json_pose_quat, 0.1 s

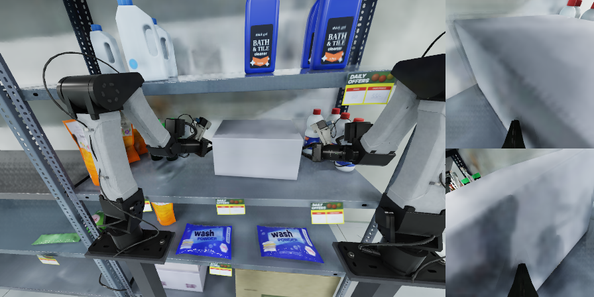R 354 -205 99, 59 77 -23, 71 -63 -32, 0. L 381 141 110, 65 -70 -30, -72 -69 5, 0. Camera -260 17 411, 89 12 -44, 11 -99 -5
{"right": {"position": [0.354, -0.205, 0.099], "rotation": [0.363, -0.751, -0.228, -0.502], "gripper": 0.000}, "left": {"position": [0.381, 0.141, 0.110], "rotation": [0.251, 0.747, -0.300, 0.538], "gripper": 0.000}}

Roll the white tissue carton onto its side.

{"right": {"position": [0.325, -0.183, 0.111], "rotation": [0.414, -0.712, -0.274, -0.496]}, "left": {"position": [0.346, 0.125, 0.121], "rotation": [0.320, 0.700, -0.342, 0.539]}}
